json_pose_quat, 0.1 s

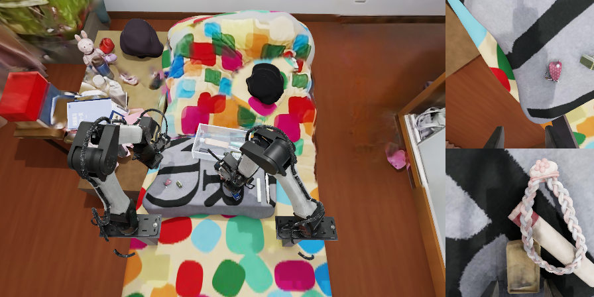R 215 -56 17, 13 19 -97, 80 -60 -1, 37. L 259 277 134, -1 1 -100, -58 -82 0, 33. Camera -188 -24 1132, 47 1 -88, 1 -100 -1
{"right": {"position": [0.215, -0.056, 0.017], "rotation": [0.055, -0.888, -0.445, -0.102], "gripper": 0.037}, "left": {"position": [0.259, 0.277, 0.134], "rotation": [0.001, -0.953, 0.302, 0.006], "gripper": 0.033}}

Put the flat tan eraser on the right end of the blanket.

{"right": {"position": [0.218, -0.053, 0.017], "rotation": [0.057, -0.887, -0.445, -0.108], "gripper": 0.038}, "left": {"rotation": [0.001, -0.954, 0.301, 0.006], "gripper": 0.032}}
